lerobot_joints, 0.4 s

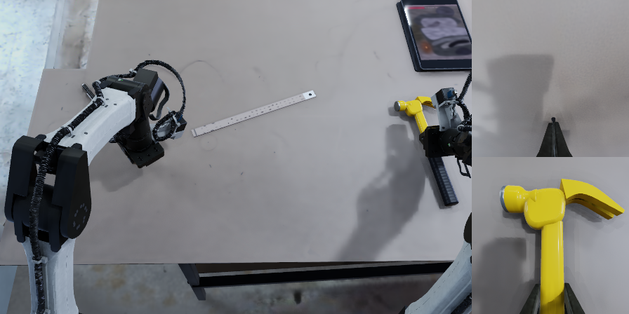R joints -26 120 78 -18 -19 -29, 464 -465 28, 56 8 -82, 14 -99 0, 22. L joints -15 128 98 -65 -3 37, 396 206 22, -6 7 -100, -78 -62 0, 0. Camera -4 4 874, 44 -1 -90, 0 -100 2
{"right_j1.pos": -26.0, "right_j2.pos": 120.2, "right_j3.pos": 77.7, "right_j4.pos": -17.9, "right_j5.pos": -18.8, "right_j6.pos": -29.0, "right_grip.pos": 24, "left_j1.pos": -14.6, "left_j2.pos": 127.8, "left_j3.pos": 98.4, "left_j4.pos": -65.0, "left_j5.pos": -3.3, "left_j6.pos": 36.8, "left_grip.pos": 0}

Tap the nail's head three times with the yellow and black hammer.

{"right_j1.pos": -26.0, "right_j2.pos": 121.3, "right_j3.pos": 77.8, "right_j4.pos": -17.9, "right_j5.pos": -18.7, "right_j6.pos": -29.0, "right_grip.pos": 0, "left_j1.pos": -14.6, "left_j2.pos": 127.8, "left_j3.pos": 98.4, "left_j4.pos": -65.0, "left_j5.pos": -3.3, "left_j6.pos": 36.9, "left_grip.pos": 0}
